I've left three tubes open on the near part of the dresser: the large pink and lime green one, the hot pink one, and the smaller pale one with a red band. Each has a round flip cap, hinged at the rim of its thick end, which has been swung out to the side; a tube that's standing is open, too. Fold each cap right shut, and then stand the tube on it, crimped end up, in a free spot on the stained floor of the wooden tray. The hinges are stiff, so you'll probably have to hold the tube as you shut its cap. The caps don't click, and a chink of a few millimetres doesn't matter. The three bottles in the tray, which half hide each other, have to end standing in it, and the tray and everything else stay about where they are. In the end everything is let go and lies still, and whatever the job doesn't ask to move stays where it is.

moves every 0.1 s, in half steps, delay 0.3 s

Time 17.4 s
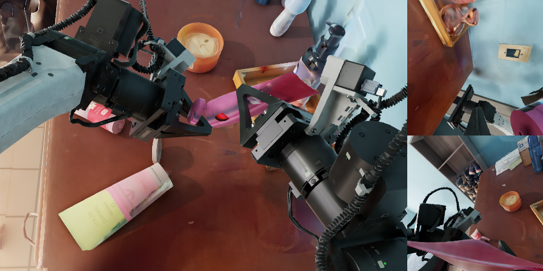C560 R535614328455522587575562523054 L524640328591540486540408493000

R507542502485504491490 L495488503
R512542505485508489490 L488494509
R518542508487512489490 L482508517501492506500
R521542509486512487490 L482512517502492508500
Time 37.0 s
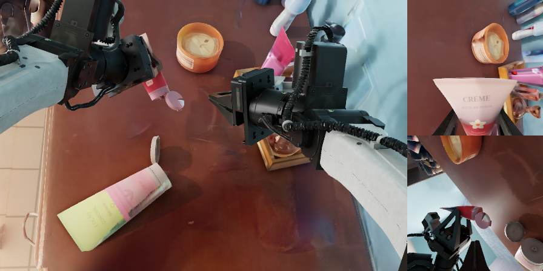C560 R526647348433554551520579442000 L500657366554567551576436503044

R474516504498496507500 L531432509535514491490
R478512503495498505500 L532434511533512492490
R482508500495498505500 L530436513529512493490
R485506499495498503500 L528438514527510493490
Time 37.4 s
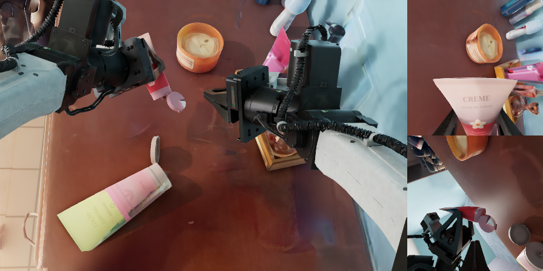C560 R524648349432553551520580444000 L501655366556563553576435497044

R485506499495498503500 L526442512525510494490
R487506497495498503500 L526442512525510494490
R487506499495498503500 L526442512525508494490
R487506499 L522446513523508494490
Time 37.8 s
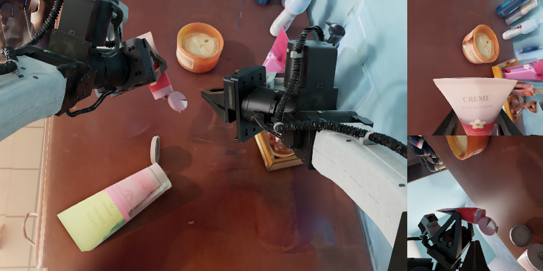C560 R523648349431552551520580444000 L501655366557562554576435495044

R492502500 L515456513519506495490
R496496501 L507474511514502497490
R499494502 L502488508506500499490
R499494504 L499496504
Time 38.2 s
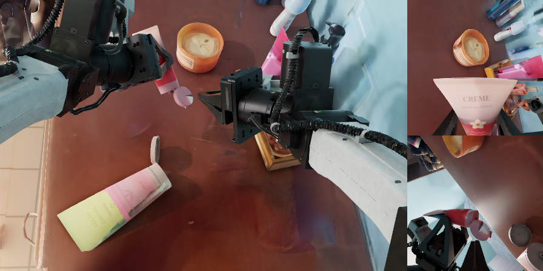C560 R522650349431553549519579442000 L504649366561556556574434487044

R501494504
R501494504
R501496504
R501496504
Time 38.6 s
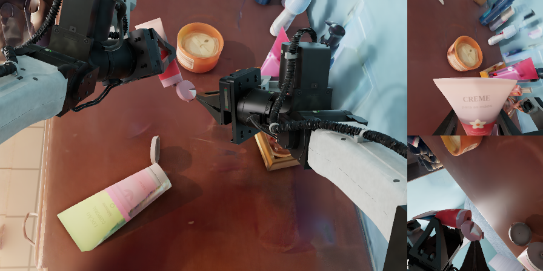C560 R521649349430553548519579442000 L505647367561554558573434484044

R501496504
R501496504
R500496502
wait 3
R493498504503500495504
R487498507503498489500
R482510511503498489500
R484528510501500489500
R489546505498502490500
R489548507498504492500
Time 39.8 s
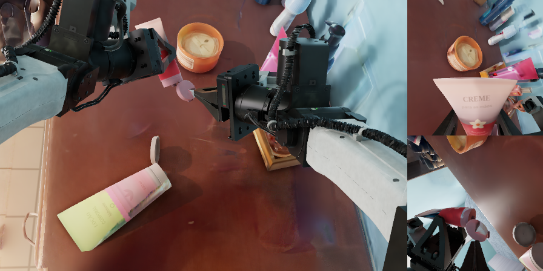C560 R520648350430552549520580444000 L505647367561554558573434484044

R486544512500504494500 L500504498
R483542515499506496500 L500504498
R489540507497506495500
R494536500495506495500 L506496499
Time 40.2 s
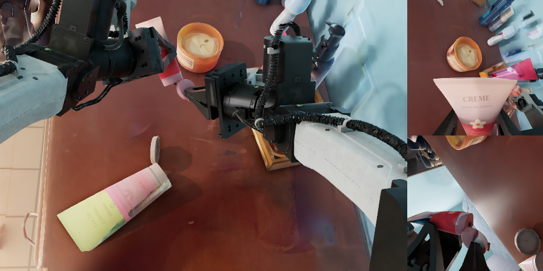C560 R516651352430553548523580445000 L505647368561554558574434484044

R501532496492506494500 L514494497500504494490
R504532493492506494500 L516494496502506493490
R504534493490506494500 L516494496502506493490
R504534493490506494500 L514494497503506495490
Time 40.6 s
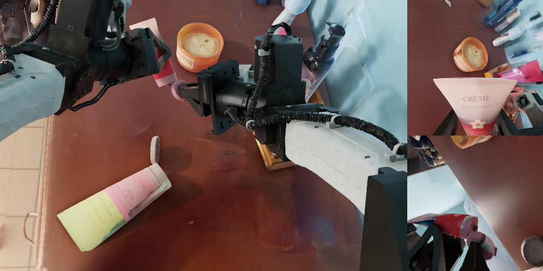C560 R514652354429551549522582447000 L502648368558556559575436487044

R504532491490504494500 L514494497503504495490
R506532490490504494500 L514494497501504496490
R499532496490502494500 L514494497501504496490
R492530502491502496500 L514494497501504496490
